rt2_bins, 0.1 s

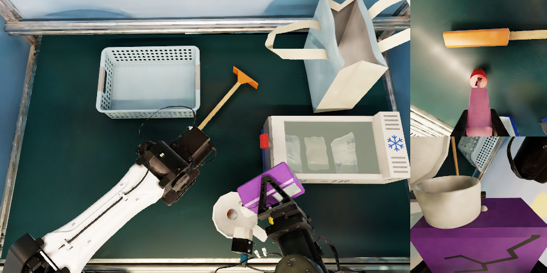R 215 -132 272, 91 21 -34, 21 49 85, 80. L 251 75 103, 0 0 -100, 74 -67 0, 24. Camera 150 -1 853, 29 1 -96, 0 -100 -1

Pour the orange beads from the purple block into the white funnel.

0 129 127 128 133 132 127 147 128 128 128 128 128 119 255
